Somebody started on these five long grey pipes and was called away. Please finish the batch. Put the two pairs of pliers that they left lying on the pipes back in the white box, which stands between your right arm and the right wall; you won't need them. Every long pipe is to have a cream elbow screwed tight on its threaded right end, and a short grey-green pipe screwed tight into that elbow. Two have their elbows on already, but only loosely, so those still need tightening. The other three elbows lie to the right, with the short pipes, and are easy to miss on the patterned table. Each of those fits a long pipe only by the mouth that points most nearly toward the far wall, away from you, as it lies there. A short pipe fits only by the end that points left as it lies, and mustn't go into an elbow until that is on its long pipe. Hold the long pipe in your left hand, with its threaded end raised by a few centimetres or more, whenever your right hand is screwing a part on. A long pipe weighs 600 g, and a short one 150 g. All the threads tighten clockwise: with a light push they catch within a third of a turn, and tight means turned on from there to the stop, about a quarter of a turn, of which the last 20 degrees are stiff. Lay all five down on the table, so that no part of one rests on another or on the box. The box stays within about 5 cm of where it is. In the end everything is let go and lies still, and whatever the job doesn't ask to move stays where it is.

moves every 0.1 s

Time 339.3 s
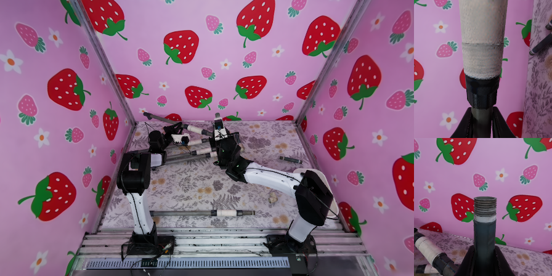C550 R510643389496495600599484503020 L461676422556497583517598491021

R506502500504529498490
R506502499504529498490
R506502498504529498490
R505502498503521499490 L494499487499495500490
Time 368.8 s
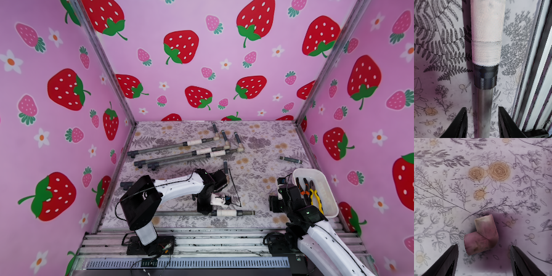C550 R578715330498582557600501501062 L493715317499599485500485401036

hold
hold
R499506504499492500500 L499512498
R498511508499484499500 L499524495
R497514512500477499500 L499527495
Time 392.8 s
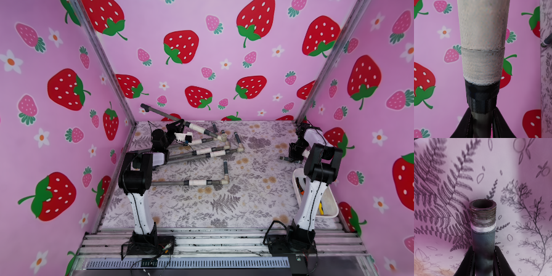C550 R618722390499600502469501405021 L464671424553493585507600504022

R499467500
R500468500
R499471500
R498480497
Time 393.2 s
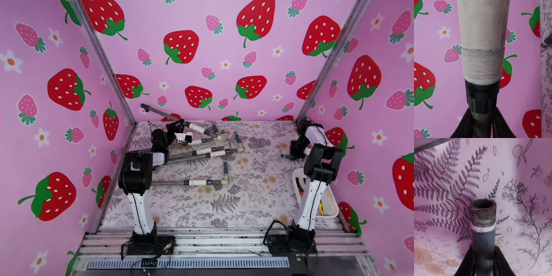C550 R619719390498600500470500405021 L464671424553493585507600504022

R498484497
R498484500
R499484502
R499485503
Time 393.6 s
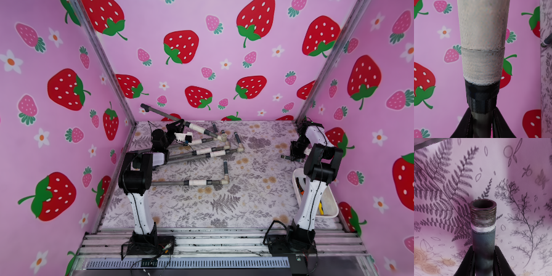C550 R618718389498600498470498405021 L464671424553493585507600504022

R499487503
R499490502
R499491501
R500492502
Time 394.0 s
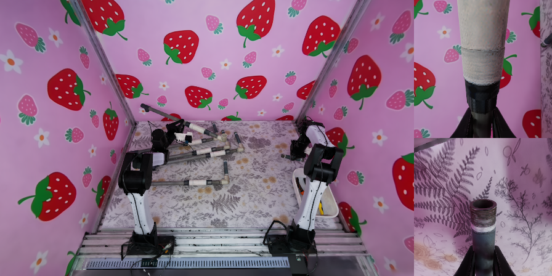C550 R618716389498600499470498405021 L464671424553493585507600504022

R500493503
R500497502
hold
hold
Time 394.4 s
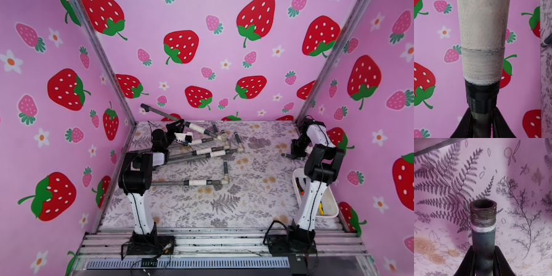C550 R618714390498600500470500405021 L464671424553493585507600504022

hold
R497484500506494502490
R493467500511488504490
R482457498516484506490
R473455498519481506490
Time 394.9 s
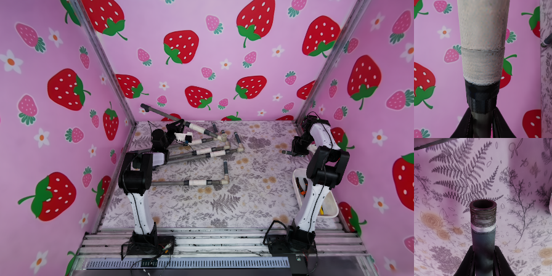C550 R615704389494599511480510403021 L464671424553493585507600504022

R465464496518480507490
R460473499518479507490
R456478501518478507490
R454479503519477506490
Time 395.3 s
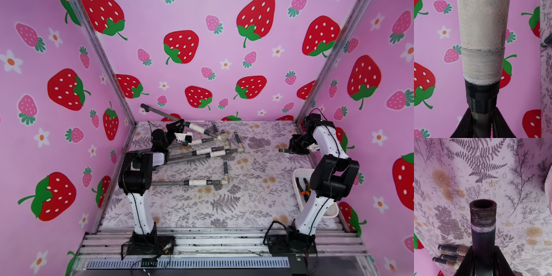C550 R604692385486596525497525403021 L464672424553493585507600504022

R456476505521477506490
R457474506522478505490
R459474507522478505490
R458475506522478505490
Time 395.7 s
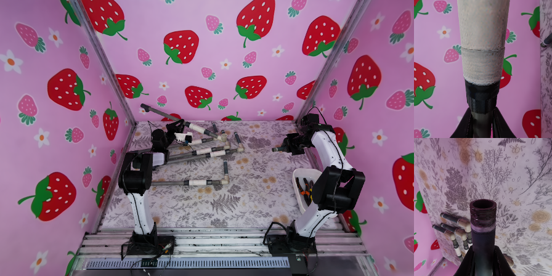C550 R591683383475589538516543411021 L464672424553493585507600504022

R459476507523477505490
R459476507523477505490
R459474508524477504490
R459473510524477504490
